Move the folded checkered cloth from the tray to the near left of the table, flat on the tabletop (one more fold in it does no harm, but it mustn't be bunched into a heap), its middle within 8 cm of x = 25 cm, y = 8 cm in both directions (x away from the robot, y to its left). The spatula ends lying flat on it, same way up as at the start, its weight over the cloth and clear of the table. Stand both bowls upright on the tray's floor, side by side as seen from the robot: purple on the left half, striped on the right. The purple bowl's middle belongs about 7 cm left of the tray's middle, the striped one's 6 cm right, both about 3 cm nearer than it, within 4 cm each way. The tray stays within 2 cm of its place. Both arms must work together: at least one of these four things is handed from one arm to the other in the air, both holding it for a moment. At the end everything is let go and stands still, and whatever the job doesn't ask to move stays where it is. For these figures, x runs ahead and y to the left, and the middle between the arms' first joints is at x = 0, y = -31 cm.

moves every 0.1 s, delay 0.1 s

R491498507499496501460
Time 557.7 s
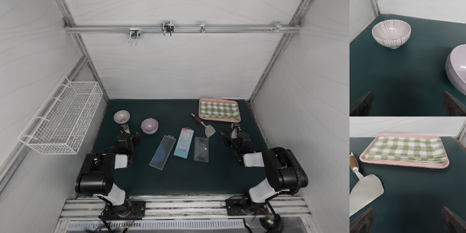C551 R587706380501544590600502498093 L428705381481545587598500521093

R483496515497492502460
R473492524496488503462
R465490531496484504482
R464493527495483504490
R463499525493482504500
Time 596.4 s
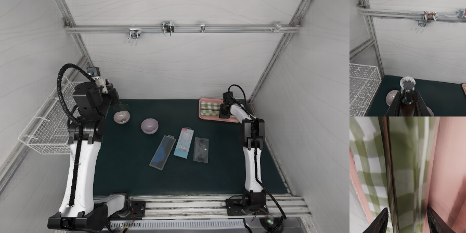C551 R589717432508587549486550414053 L432602375490517598599497510018

R503495512506500499500
R503495510505501499500
R503494508504501499500
R503495505
R503496504
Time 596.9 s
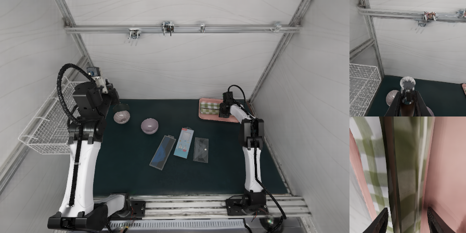C551 R589717435508584553487554417053 L432602375490517598599497510018

R503496504
R503496503
R503496503
R502496503
R502497502
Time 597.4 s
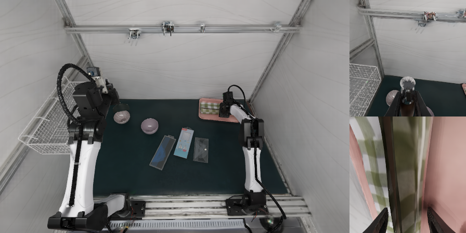C551 R589717435508584554487554417053 L432602375490517598599497510018

R502497501
hold
hold
R501500500500500501460
R500500500500500501460
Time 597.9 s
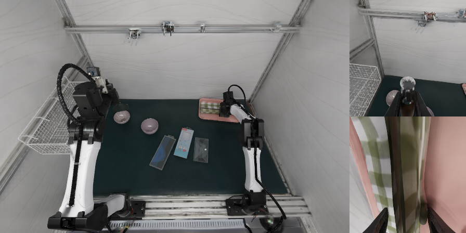C551 R590716436509583554487555418053 L432602375490517598599497510018

R500500500500500501465
R499500500500500501486
R498500500500499501493
R498500500500499500495
R498500500500499500495
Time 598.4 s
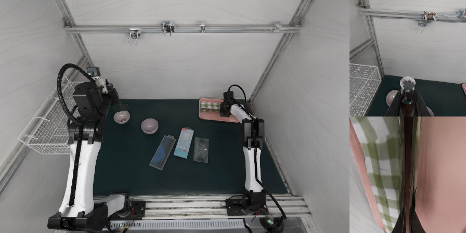C551 R590716436509583554487555418005 L432602375490517598599497510018

hold
hold
hold
hold
hold
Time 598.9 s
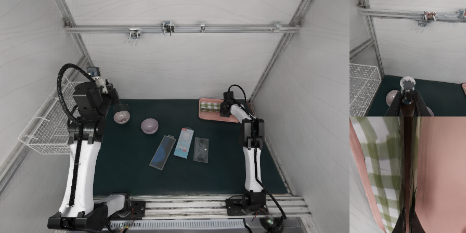C551 R590716436509583554487555418005 L432602375490517598599497510018

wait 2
R498484493
R498469487499500501496
R498450482
R497431477501500500496
R497414485509500499496
R498429492509501499496
R499432497512501499496
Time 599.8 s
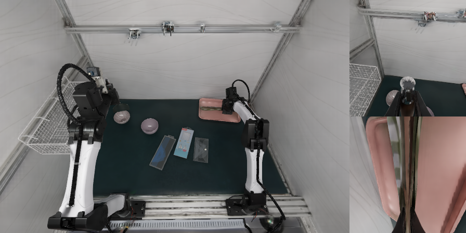C551 R590704432508584554487555417005 L432602375490517598599497510018

R488445503515497499496
R476443509520494498496
R463444514523491499496
R456446519525489500496
R460454518523490500496
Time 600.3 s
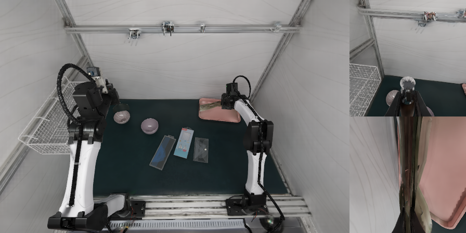C551 R583687435505572569493569428005 L432602375490517598599497510018

R462459516522489501496
R462459515522489501496
R462457514522489502496
R457453512522488502496
R453454509522488503496
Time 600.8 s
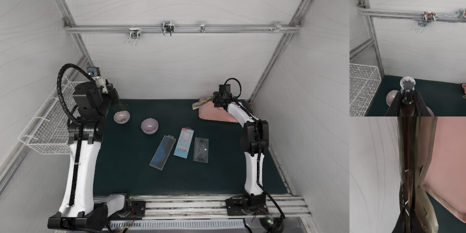C551 R569683440495559581502581441005 L432602375490517598599497510018

R452455506521488503496
R464462503517491503496
R464464500515492503496
R462467498515492503496
R456469496514491503496
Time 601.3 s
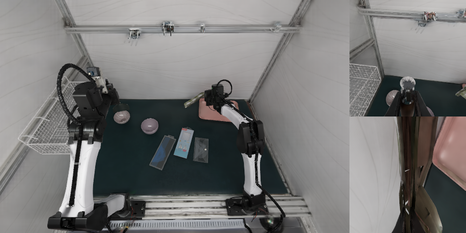C551 R553677443483546587507589455005 L432602375490517598599497510018

R464472496512492503496
R462474493511492503496
R462479492510493503496
R457482489510492503496
R466483491509494503496
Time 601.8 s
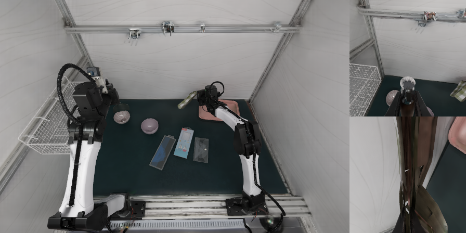C551 R538674441473538589509593463005 L432602375490517598599497510018

R463484490508493503496
R462486491508493503496
R457487490508493504496
R466490492507494503496
R463494491506494503496
